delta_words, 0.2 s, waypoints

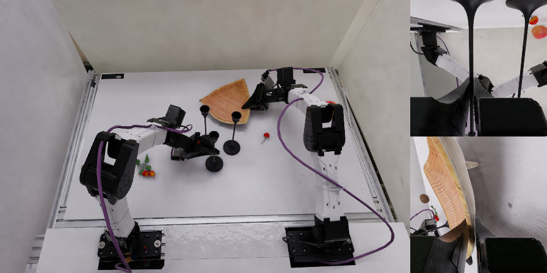R 152 858 641, -81 51 29, 55 83 6, 8. L 14 777 381, 81 57 -15, 19 -1 98, 6. Camera 888, -2 87 50, 100 2 0

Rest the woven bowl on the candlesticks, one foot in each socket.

R right 7 down 3 away 1 tipaway 1 close 8 L left 1 down 12 near 1 tipnear 2 tipleft 1 close 6
